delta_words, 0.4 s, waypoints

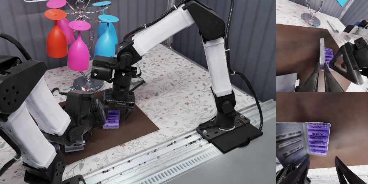R -76 577 752, -17 98 2, 98 17 8, 60. L -146 560 736, 15 44 89, 91 -40 5, 9. Camera 621, 0 54 84, 100 0 0

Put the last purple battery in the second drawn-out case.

R right 26 up 16 away 2 tipright 1 close 1 L right 0 tipaway 0 close 5
